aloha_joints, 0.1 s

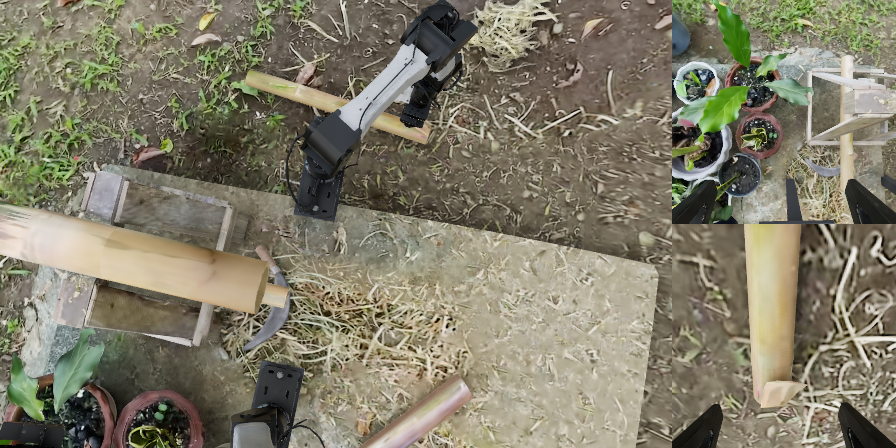R joints -123 181 97 -10 -2 -116, -185 -557 140, 7 2 -100, -11 -99 -3, 83. L joints 12 77 97 -83 6 10, 277 288 805, 47 -1 -88, -1 -100 0, 95. Camera -75 3 1472, 3 -15 -99, -98 -20 0
[0.209, 1.336, 1.685, -1.444, 0.108, 0.183, 1.00, -2.141, 3.156, 1.698, -0.171, -0.041, -2.033, 0.88]

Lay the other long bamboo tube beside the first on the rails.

[0.209, 1.336, 1.685, -1.444, 0.108, 0.183, 1.00, -2.144, 3.218, 1.745, -0.192, -0.041, -2.018, 0.88]
